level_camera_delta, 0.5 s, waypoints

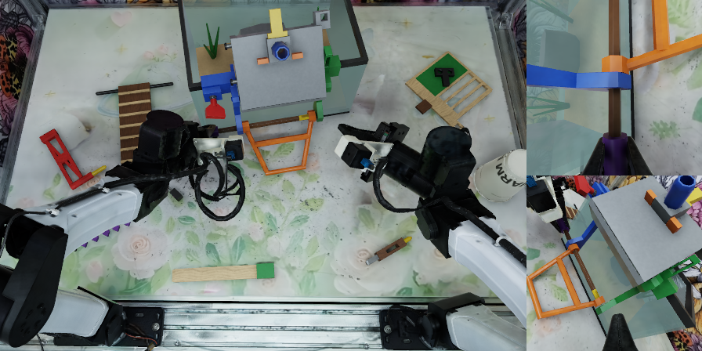R 135 662 328, -71 24 66, 38 -66 64, 0. L -119 772 376, 42 59 68, 12 71 -69, 20. Camera 844, -1 94 34, 100 2 0

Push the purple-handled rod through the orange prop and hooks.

R503559568567452482500 L500500500500500500480
